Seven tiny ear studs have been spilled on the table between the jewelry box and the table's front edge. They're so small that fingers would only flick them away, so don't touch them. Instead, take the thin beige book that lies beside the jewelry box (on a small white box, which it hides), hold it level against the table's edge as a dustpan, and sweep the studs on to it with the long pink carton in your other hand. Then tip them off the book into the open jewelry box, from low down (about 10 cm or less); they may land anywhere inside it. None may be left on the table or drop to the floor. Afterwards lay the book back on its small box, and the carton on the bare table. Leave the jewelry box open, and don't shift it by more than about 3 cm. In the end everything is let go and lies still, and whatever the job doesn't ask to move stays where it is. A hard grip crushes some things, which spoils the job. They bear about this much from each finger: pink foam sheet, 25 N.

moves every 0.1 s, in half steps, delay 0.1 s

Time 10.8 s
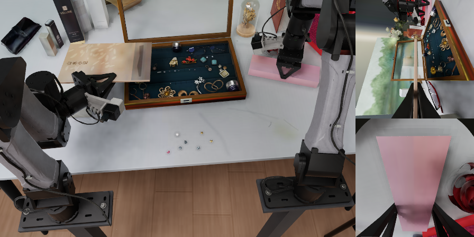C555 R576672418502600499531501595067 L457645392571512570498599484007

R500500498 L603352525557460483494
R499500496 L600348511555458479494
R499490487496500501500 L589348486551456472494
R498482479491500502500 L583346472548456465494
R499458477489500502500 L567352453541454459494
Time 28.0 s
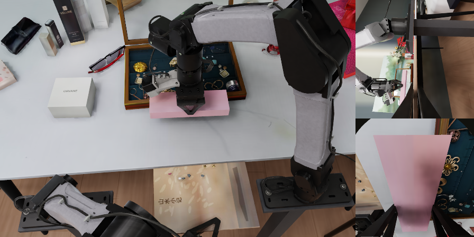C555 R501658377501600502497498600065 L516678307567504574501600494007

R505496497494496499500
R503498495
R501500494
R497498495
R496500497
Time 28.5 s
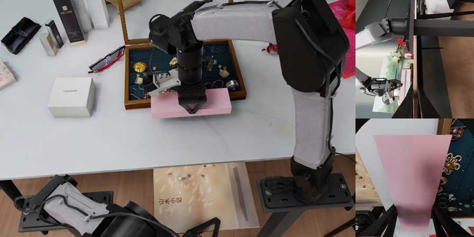C555 R502657377503600500495500600065 L516678307567504574501600494007

R496500499
hold
hold
hold
hold
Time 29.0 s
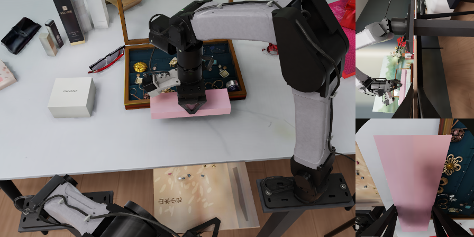C555 R502657377502600499495501600065 L516678307567504574501600494007

R523494507 L498500498
R549486512502502500500 L497500493500502500494
R590480519504504501500 L495498487500504500494
R621474517505502503500 L492496480498508500494
R644472514507502504500 L489494473498510500494
R652476515509502504500 L488492469498512500494
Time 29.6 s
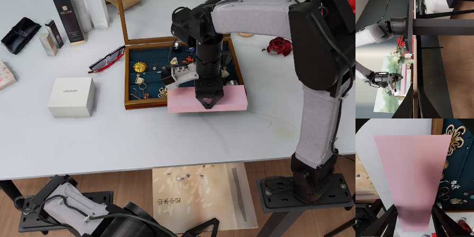C555 R516656381502600498500502600065 L515679307568504574499600496007

R655496510508502502500 L490484467500512502494
R656510506506502499500 L495474464501514504494
R653522509506500499500 L502444462500514502494
R650528517510500500500 L508416461495514495494
R647536522512500500500 L515384468486512487494
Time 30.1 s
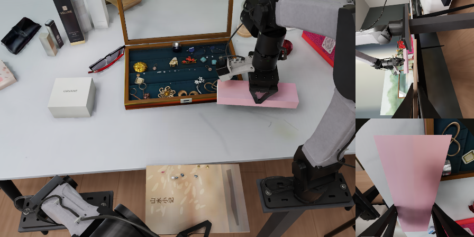C555 R550656383501600497512503599065 L511677306570504572492600502007

R644540524513500499500 L519368479481512482494
R623544519513500499500 L517370506483510484494
R603550513511500496500 L517382526486510489494
R564558505505496497500 L515404554493508496494
R537560499503496496500 L517412567496508499494
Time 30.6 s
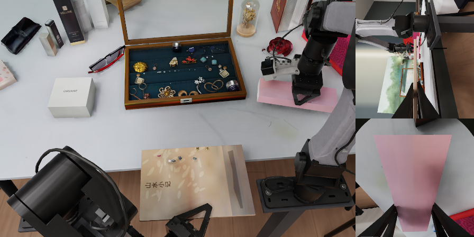C555 R577663385500600500522500598065 L510655310569503573500600496007

R515552499503494496500 L518420571498512498494
R505546495500496498500 L520422570501514496494
R504534493 L524424570500518490494
R504528491 L529418569497520483494
R502520490 L532412570495524474494
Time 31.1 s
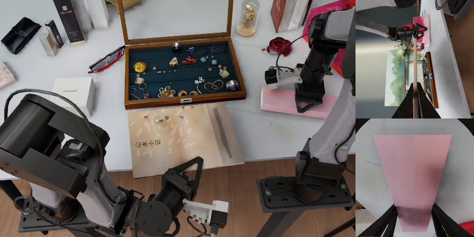C555 R580671385500600498520502598065 L506646333559505581493600498007

R502516492 L536408571496528469494
R501512494500498498523 L536414573500532471494
R500512492500498498523 L534418572503536474494
R499510485496498499513 L540424565503536474494
R498504479494498499500 L549428559503538474494
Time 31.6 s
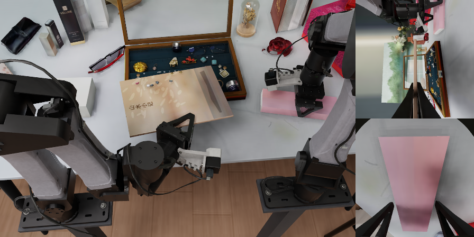C555 R580672384500600499520501598087 L502641358553506585497600495007

R498484479492500500500 L576440546498540471494
R497470473490500500500 L604440540491544465494
R499442473488498500500 L620436531480544457494
R504416478492498500500 L622434523471544453494
R516394491 L599426514467538452494
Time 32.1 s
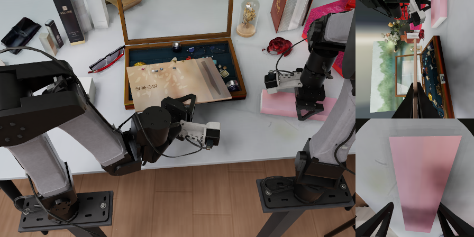C555 R579670382499600494519506598087 L505646374555517582495598483007

R524388493500498498500 L580422510464534456494
R526398491500498498500 L567408504466530456494
R525410489500498498500 L563386501471528455494
R520426490500498498500 L567362504476526450494
R516438493503500496500 L568352506478524448494
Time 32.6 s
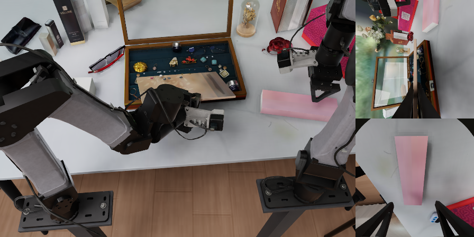C555 R585654385500600498520502598087 L508652379557538573497590456007

R508454491 L566348508478524450494
R504466489 L564350507479524453494
R502470488 L560350504483524454494
R502472490 L561348502489522455494
R502472492 L560350496495524454494
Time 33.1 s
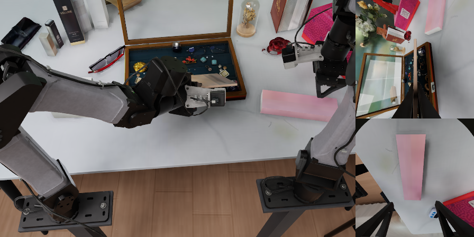C555 R586651385500600498520502598087 L509647383557550565502578438007

R501472494 L560352494499522455494
R503474495 L561354492505522454494
R503484496 L561354492512522453494
R503496495 L561356492516522454494
R503502496 L561358490516522454494
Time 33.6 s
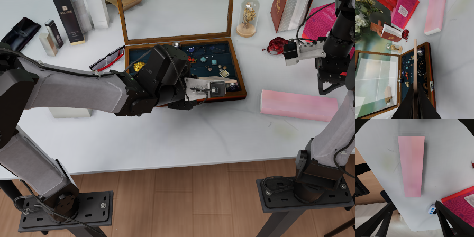C555 R586647384500600500520500598087 L508646384557556561502573431007

L561358490516522454494
L561356490516522454494
L559364492517520457494
L550384496516516462494
L538420496514514472494
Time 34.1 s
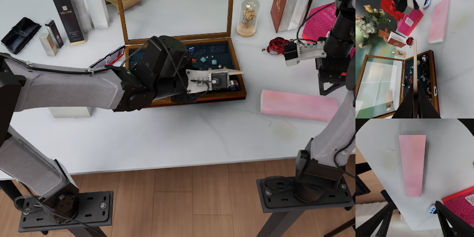C555 R586647384501600499520501598087 L512637384564549559507573432007

L527454495510510482494
L519476496507506487494
L512484500506504491494
L507486504506500493494
L505494503
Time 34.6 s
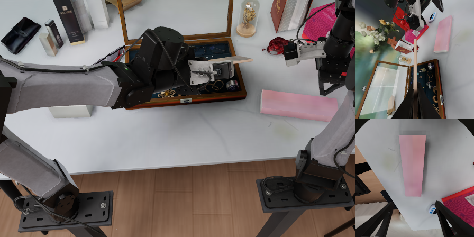C555 R586647384501600499520501598087 L516629383571540558511575435007

hold
L500506502
L498510502
L498512500
L498512500
